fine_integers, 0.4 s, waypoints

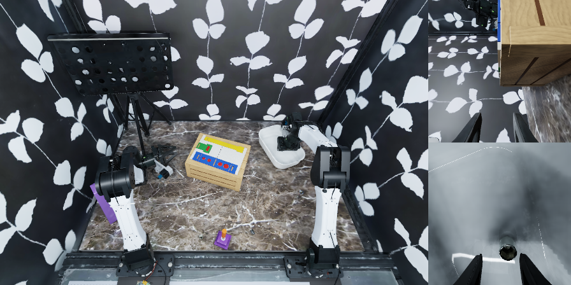R 521 -297 35, 29 3 -96, 4 -100 -2, 44. L 431 244 124, 45 -90 0, -2 0 -100, 35. Camera -120 63 871, 63 0 -78, 1 -100 1
52055,-29657,3493,-30806,-604,-4537,4439,43125,24402,12443,-4835,19719,-19719,3512

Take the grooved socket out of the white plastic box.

52665,-30052,3768,-30780,-101,-5568,4532,43153,24422,12455,-4796,19788,-19622,3419
